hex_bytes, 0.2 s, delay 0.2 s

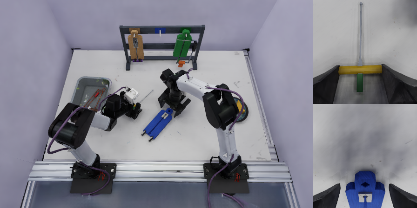R 60 942 451, -1 100 0, 77 1 -64, 86. L -120 947 481, 57 48 67, 77 0 -64, 71. Camera 966, -1 89 46, 100 1 0

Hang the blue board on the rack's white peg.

8008008008008008000018DA8477337FB7E37F7A30
